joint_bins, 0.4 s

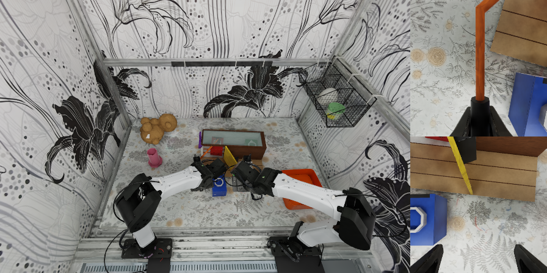R joints 51 79 54 -45 22 46, 236 -116 123, 50 1 -87, 2 -100 0, 85. L joints -51 97 65 -50 -20 -61, 252 91 83, 37 11 -92, 21 -98 -4, 17. Camera -146 69 908, 64 -1 -77, -2 -100 0

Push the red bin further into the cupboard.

128 128 128 128 128 128 245 128 127 127 128 128 129 0
